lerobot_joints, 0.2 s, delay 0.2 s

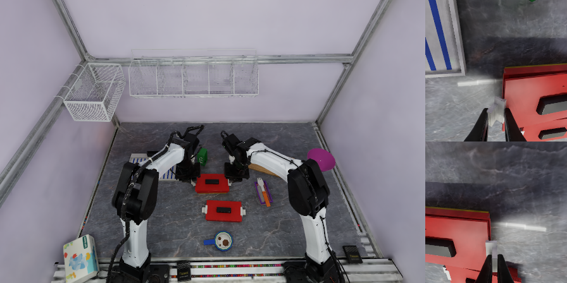R joints 35 123 98 -60 -8 34, 348 -36 60, 1 19 -98, 0 -98 -19, 5. L joints -22 114 86 -58 9 -23, 348 132 60, 0 -17 -98, 0 -98 17, 19. Camera -118 63 894, 64 -2 -77, -2 -100 1
{"right_j1.pos": 34.6, "right_j2.pos": 122.7, "right_j3.pos": 98.5, "right_j4.pos": -59.7, "right_j5.pos": -8.4, "right_j6.pos": 34.1, "right_grip.pos": 5, "left_j1.pos": -22.3, "left_j2.pos": 114.1, "left_j3.pos": 85.8, "left_j4.pos": -57.8, "left_j5.pos": 9.1, "left_j6.pos": -22.8, "left_grip.pos": 20}

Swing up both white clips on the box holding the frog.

{"right_j1.pos": 34.7, "right_j2.pos": 122.8, "right_j3.pos": 99.5, "right_j4.pos": -61.2, "right_j5.pos": -7.7, "right_j6.pos": 34.7, "right_grip.pos": 0, "left_j1.pos": -22.8, "left_j2.pos": 113.7, "left_j3.pos": 85.6, "left_j4.pos": -57.7, "left_j5.pos": 8.8, "left_j6.pos": -23.4, "left_grip.pos": 0}
